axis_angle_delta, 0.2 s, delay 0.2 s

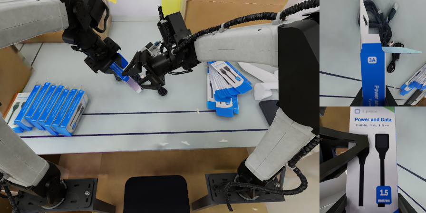R 298 55 144, -2 85 -52, -1 -53 -85, 62. L 353 108 132, 19 -34 -92, 59 -71 39, 22. Camera -75 -8 554, 55 -4 -83, -4 -100 2

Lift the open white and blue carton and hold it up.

right position: -0.1 0.1 0.0; rotation: -0.75 0.66 0.00 0.5; gripper: 9.4
left gripper: 1.9
